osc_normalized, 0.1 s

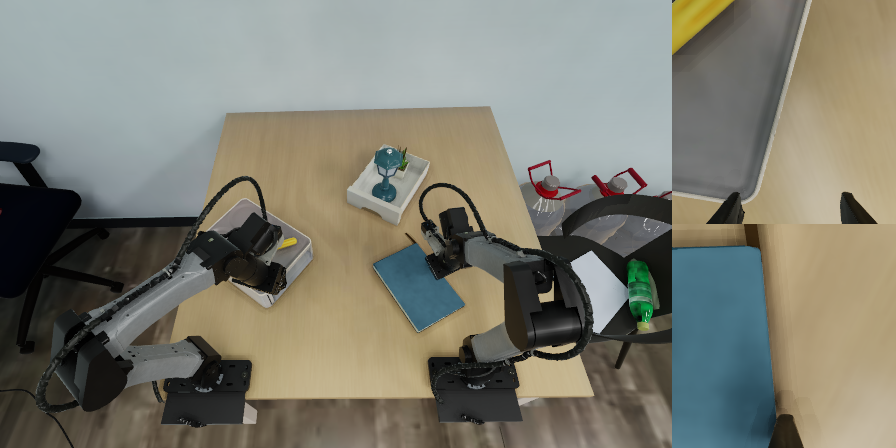R 276 -275 21, 30 4 -95, 41 -91 9, 0. L 183 154 136, 22 -22 -95, -34 -93 13, 56. Camera -195 -15 930, 56 2 -83, -1 -100 -3

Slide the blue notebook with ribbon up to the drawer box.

[-0.012, 0.055, 0.011, 0.001, -0.008, 0.010, 1.00, -0.060, -0.051, -0.015, -0.020, -0.001, 0.111, -0.38]
